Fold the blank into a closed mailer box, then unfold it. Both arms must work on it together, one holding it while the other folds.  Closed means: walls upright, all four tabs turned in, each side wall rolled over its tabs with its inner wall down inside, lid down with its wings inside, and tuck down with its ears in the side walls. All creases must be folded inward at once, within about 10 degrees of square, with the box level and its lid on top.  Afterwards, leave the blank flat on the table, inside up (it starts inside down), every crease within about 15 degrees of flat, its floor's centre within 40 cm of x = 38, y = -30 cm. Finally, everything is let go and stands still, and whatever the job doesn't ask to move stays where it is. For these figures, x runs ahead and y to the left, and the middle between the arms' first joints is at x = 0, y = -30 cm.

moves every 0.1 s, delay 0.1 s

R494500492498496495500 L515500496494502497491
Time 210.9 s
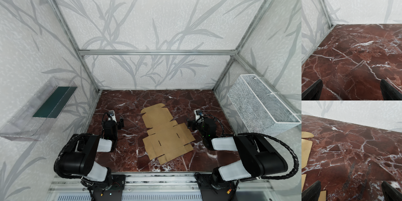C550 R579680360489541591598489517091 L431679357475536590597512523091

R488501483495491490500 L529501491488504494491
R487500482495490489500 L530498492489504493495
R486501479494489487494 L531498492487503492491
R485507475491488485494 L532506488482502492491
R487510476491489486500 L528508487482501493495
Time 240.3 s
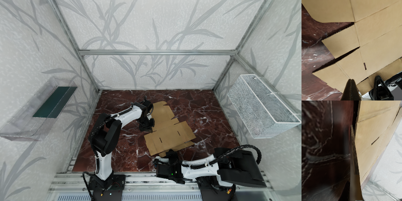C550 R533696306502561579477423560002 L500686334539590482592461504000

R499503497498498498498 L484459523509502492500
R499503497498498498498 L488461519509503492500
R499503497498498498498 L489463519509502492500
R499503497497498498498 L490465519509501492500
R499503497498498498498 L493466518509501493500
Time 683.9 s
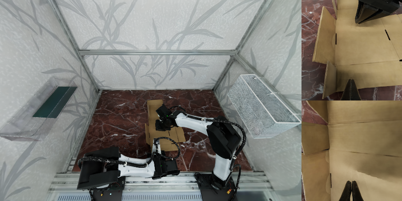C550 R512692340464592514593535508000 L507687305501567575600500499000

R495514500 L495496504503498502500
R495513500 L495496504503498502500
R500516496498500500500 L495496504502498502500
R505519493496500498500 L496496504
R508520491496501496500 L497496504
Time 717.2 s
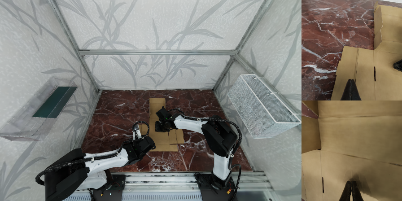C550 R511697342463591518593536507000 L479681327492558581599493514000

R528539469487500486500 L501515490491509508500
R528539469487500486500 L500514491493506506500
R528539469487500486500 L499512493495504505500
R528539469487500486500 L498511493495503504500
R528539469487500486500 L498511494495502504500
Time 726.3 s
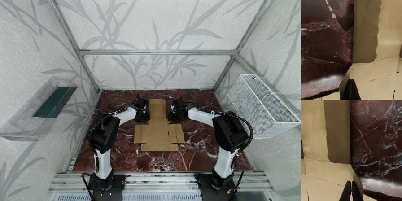C550 R535693360462589526592540498000 L494693361537590525592461503000

R513511496 L484509499502502499500
R511513495 L486510500502502499500
R509515493499499498500 L490511497501502500500
R508518489497499497500 L492515492499502501500
R506515490497500497500 L493513492
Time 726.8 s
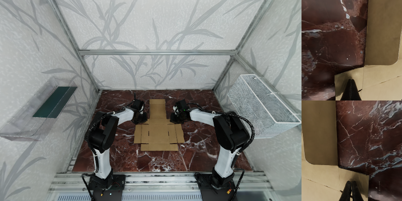C550 R539696360462588527592540499000 L489696361538589526592461502000

R506514490497500497500 L494511493
R502500492497500498500 L497497496
R498487494498500499500 L500484497500501500500
R495475496 L503472499
R492463499500500500500 L505461502502501500500
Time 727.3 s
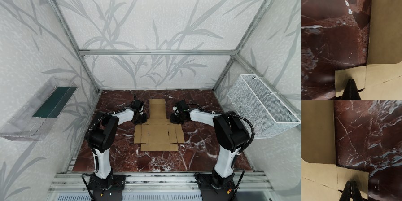C550 R539697360462589526592539499000 L489697360537590525592461502000

R484451498 L513447502503500499500
R477445494 L520441499503500499500
R477460506501502500500 L520455510504499499500
R483478518502504500500 L514473523505497499500
R494496518501505499500 L504491522503496500500
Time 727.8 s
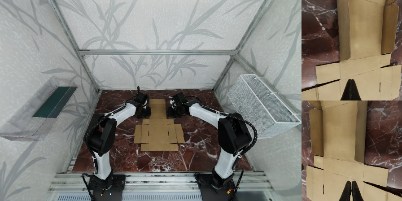C550 R530679364458586529590543504000 L498680364541587528591458497000

R495509521499505499500 L502504526502495501500
R495513522499505499500 L502508527502496501500
R493507527502505500500 L504503531504496500500
R497503519502504499500 L501498523504497500500
R497501518502504500500 L500496521504497499500
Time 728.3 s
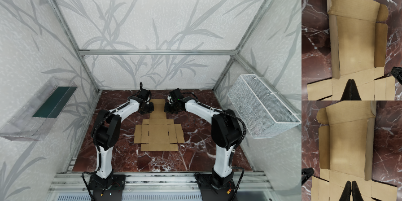C550 R526679373458585532590544502000 L502680373541586532591458499000

R498501517502504500500 L500496520504497499500
R498503517502504500500 L500498521504496499500
R499505515501504499500 L499500519504497500500
R499505513501504499500 L498500517503497500500
R499504512501503499500 L498498517504497500500
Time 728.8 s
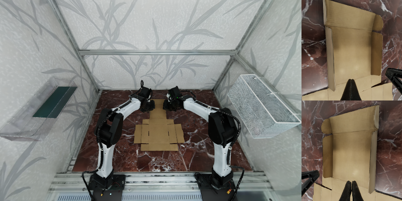C550 R525679379458583536589545502000 L504680379541584535590456499000

R499504511501503500500 L498498517504497500500
R499504511501503500500 L497498516504497500500
R500504510501503500500 L497498515503497500500
R500504507501503499500 L496499513503498500500
R501503505500503499500 L495499510503498500500
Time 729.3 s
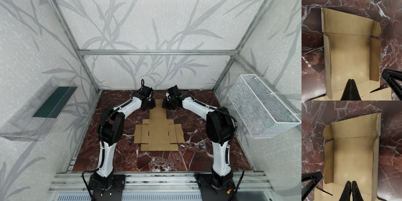C550 R523679382457582537589545502000 L505679382542583537590456499000

R501503504500503499500 L495499508502498500500
R501503504 L494499507502498500500
R502505502 L494499507
R502505502 L494499507
R502505502 L494499507
R502505502 L495500507
R502505502 L495500507
R502505502 L495499507
R501505502 L495499507
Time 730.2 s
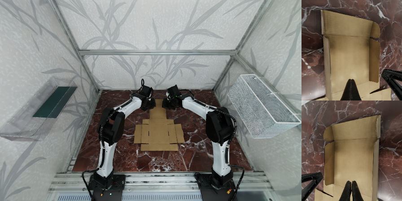C550 R523679383458582538589545501000 L505679383542583537590456499000

R501503501 L495499507
L495499507
L495499507
L495500506
L497500505
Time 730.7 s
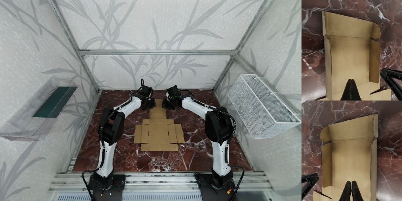C550 R524680383459583538590544500000 L504679383541583538590455499000

L499500503
hold
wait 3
R500509500 L500510501
R500520500 L499520500
R501530499 L499530499
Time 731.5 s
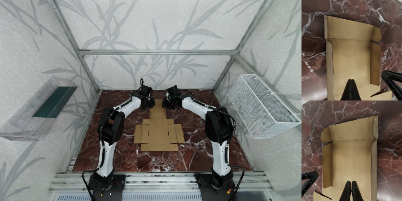C550 R524680384459582539590545500000 L504679385541582539590455500000

R502541496 L497539496
R510536496 L489534496
R518525497 L481524497
R524514500 L475514498
R526509501 L474509498
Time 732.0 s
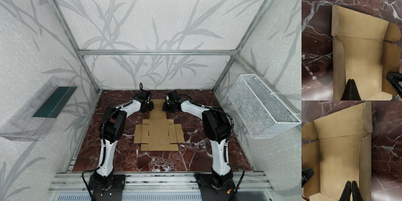C550 R527691383460583539590544498000 L501690385540583540590456502000

R523507498 L477509494
R519506496501497501500 L482506493501503500500
R515504496501496501500 L486503493501504499500
R515502496501496501500 L486501494501504499500
R513503497501497501500 L488502495501504499500
